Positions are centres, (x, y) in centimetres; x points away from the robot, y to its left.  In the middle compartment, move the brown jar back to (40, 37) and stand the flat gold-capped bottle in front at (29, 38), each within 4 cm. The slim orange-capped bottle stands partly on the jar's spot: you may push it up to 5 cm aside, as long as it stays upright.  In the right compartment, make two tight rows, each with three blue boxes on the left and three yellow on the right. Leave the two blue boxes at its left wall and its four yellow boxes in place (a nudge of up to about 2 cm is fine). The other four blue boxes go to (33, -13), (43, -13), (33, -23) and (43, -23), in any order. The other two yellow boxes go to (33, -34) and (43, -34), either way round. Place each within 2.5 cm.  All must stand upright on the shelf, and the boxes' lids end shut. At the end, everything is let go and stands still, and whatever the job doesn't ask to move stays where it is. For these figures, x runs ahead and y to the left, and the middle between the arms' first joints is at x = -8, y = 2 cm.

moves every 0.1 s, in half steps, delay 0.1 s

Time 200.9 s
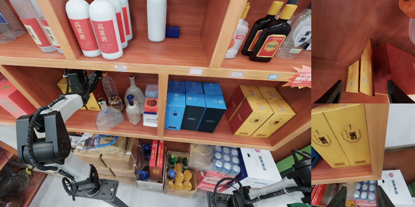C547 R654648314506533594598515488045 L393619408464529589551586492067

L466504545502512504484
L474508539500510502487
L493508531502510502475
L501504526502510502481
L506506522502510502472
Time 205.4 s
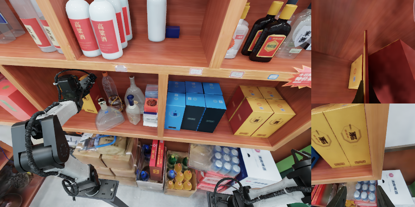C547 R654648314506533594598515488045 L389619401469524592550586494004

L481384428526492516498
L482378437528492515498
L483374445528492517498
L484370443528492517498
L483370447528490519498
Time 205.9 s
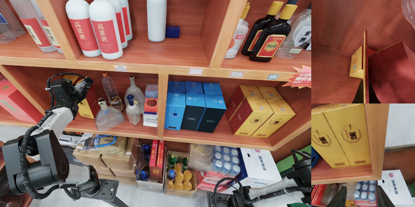C547 R654648314506533594598515488045 L389618390471528592552585491004

L480362442530488519498
L479362452532488521498
L478364460534488521498
L477354454534488523498
L478354460536488523498
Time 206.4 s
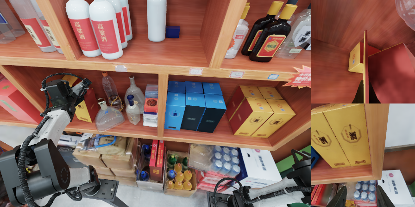C547 R654648314506533594598515488045 L389617386471531591554583488004

L478356462537488525498
L477356470537488527498
L479358474537488527498
L482358476537490527498
L480358476539488526498
L482358476537490527498
L480356476537490527498
L482358476537490527498
L480358476537488527498
L482358476537488527498
L482356476539488526498
L482358476537490527498
L480358476537488527498
L482358476537488527498
L482358476537488527498
L480358476537488527498
L482358476537488527498
L480358476537488527498
L480358476537488527498
L482358476537490527498
L482358476537488527498
L482358476537488527498
L480358476539488526498
L480358476539488526498
L480358476537488527498
L482358476537488527498
L482358476537490527498
L482358476539490526498
L480358476537488527498
L482358476537488527498
L482358476539490526498
L480356476539488526498
L482358476537488527498
L482358476537490527498
L482356476539490526498
L482358476537488527498
L482358476537488527498
L480358476539488526498
L480358476537488527498
L482358476539490526498
L480358476539488526498
L482358476537488527498
L482358476537488527498
L480358476539488526498
L480358476539488526498
L500500500500500500498
hold
L498496500
L500494498
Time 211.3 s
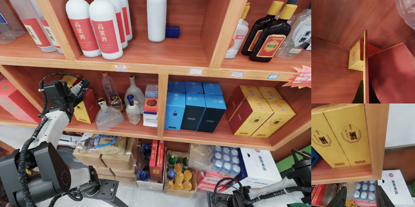C547 R654648314506533594598515488045 L388617384471532590555583488004

L500494498
L500494496
L498494496
L498494496
L500494496
L500494498
L500494498
L500494496
L500494496
L500494496
L500494496
L500494496
L500494496
L500494496
L500494496
L500494498
L500494498
L500494498
L500494498
L500494496
L500494498
L500494498
L500494498
L500494498
L500494498
L498470500509500505498
L496446502517500508498
L493412489526498516498
L487376473536496523498
L486366459537494527498
L479358448537492531498
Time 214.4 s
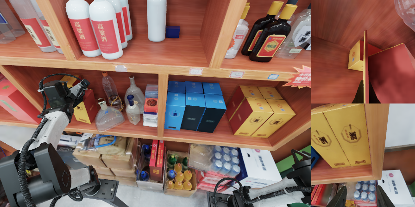C547 R654648314506533594598515488045 L389617382472532590555582488004

L474362460537490531498
L476364476539492530498
L481366492541494530498
L483366496541496530498
L483366496541496530498
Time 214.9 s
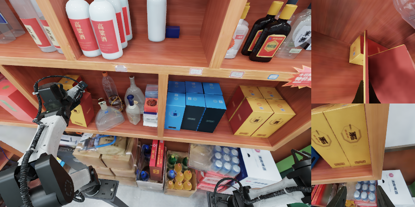C547 R654648314506533594598515488045 L388616378470534589555582487004

L483366496541496530498
L483366496541496530498
L483366496541496530498
L484368498541496528498
L486370503543496526498
L489374511545496524498
L493376515544498520497
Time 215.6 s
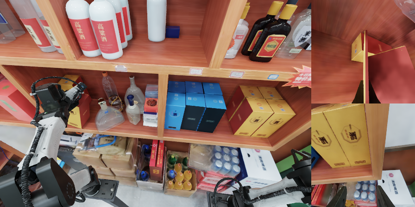C547 R654648314506533594598515488045 L387615375468534588552584486004

L493376515546498520497
L494376517546498520497
L493376515546498520497
L494376517546498520497
L494376517546498520497
L494376517546498520497
L494376517546498520497
L493376515546498520497
L496376517546500520497
L496378517544500518497
L498378516544502518497
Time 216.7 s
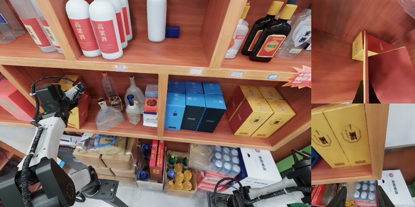C547 R654648314506533594598515488045 L386615375467534588551585487004

L498378516544502518498
L500378518544502518498
L498378518544502518498
L498378518544502518498
L500378518544502518498
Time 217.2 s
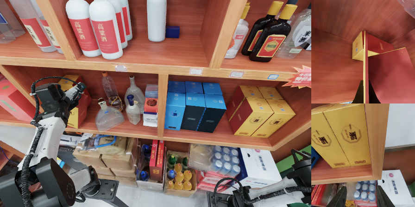C547 R654648314506533594598515488045 L386615375466534588551585487004

L500378518544502518498
L500378518544502518498
L498378518544502518498
L498366498544502522498
L498358480543502526498
L501342450542502534498
L499336430538502539498
L514336412532504543498
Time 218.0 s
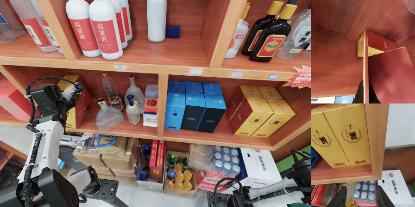C547 R654648314506533594598515488045 L385607367462528588546588491004

L529338405527508546498
L566354417524512544498
L594370433522516538498
L607400459521518528498
L600422478518516516498
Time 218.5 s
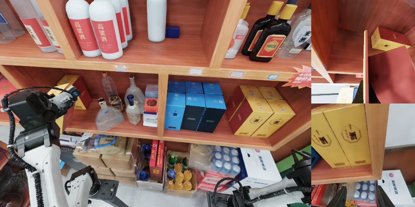C547 R654648314506533594598515488045 L395593348460520589530595493004

L577444488515508507498
L555458489512498501498
L535466485510488497498
L522468482510480497498
L512468481510476497498
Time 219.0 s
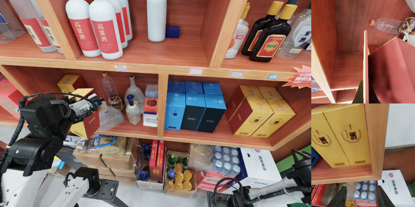C547 R654648314506533594598515488045 L418593344479524595522596481004

L508476483508474499498
L506482483506474501498
L513492485503476506498
L521496488503480512498
L531504491502484520498
